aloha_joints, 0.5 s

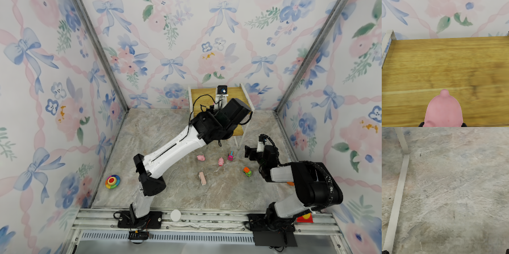R joints 0 90 20 43 -2 1, 377 -298 62, 89 4 -45, 3 -100 -3, 93. L joints -61 114 137 -59 -55 -32, 352 -35 407, 94 0 -35, 0 -100 1, 26. Camera -127 61 869, 63 2 -78, 2 -100 -1
[-1.064, 1.997, 2.391, -1.028, -0.952, -0.550, 0.28, 0.007, 1.569, 0.355, 0.758, -0.028, 0.012, 1.00]

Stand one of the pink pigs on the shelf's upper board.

[-0.938, 2.078, 2.375, -0.833, -0.840, -0.422, 0.23, 0.007, 1.569, 0.355, 0.758, -0.028, 0.012, 1.00]
